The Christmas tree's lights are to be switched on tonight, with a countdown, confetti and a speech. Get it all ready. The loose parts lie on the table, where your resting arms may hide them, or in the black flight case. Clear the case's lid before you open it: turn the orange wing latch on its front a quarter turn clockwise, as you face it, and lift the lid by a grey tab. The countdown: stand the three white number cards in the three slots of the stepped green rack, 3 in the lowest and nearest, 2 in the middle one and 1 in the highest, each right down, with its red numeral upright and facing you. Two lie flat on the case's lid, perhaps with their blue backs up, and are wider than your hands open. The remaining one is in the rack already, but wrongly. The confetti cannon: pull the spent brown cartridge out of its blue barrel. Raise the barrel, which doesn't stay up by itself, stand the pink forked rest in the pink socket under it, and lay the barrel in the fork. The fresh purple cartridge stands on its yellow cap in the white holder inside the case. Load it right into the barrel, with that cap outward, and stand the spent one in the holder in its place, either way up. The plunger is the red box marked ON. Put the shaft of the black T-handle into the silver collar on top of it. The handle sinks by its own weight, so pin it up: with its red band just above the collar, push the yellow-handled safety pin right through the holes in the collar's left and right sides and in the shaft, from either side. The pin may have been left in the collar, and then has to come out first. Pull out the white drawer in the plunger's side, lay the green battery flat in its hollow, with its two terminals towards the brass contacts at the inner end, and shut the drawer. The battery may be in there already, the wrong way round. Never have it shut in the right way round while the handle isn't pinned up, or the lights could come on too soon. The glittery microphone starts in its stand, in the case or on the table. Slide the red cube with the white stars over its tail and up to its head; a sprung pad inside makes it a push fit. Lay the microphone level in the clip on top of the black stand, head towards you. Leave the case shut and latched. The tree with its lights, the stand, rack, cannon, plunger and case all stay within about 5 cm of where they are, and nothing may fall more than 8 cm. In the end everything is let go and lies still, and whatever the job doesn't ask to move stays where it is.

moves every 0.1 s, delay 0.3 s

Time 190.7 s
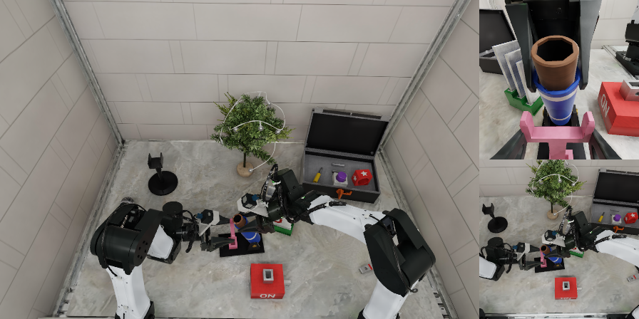C550 R502700350412547489513500401043 L499712352599512510510503401062

L500506498496500500490
L501506498496500500490
L500506498496500500490
L500505499
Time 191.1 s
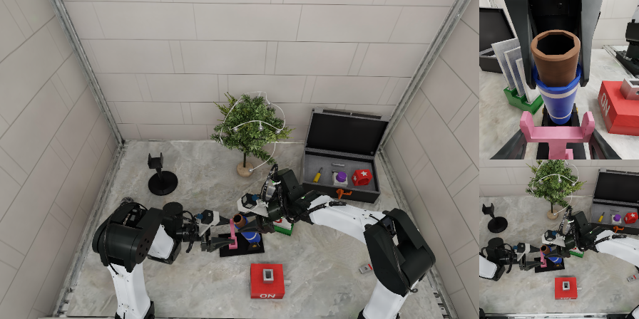C550 R502700350412547489513500401043 L499712352599512510510503401062

L500502499
hold
hold
hold
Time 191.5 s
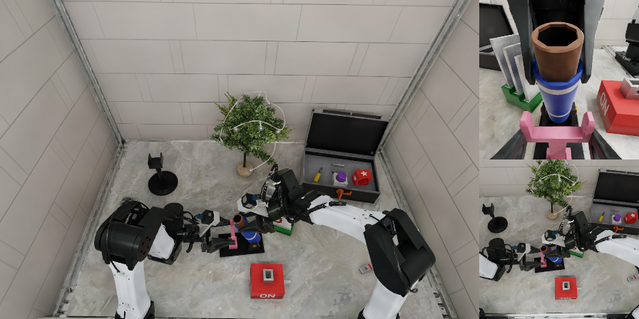C550 R502700350412547489513500401043 L500713352599513510510500401062

L500501499
L500502499
L500503499
L500505499
L500505499
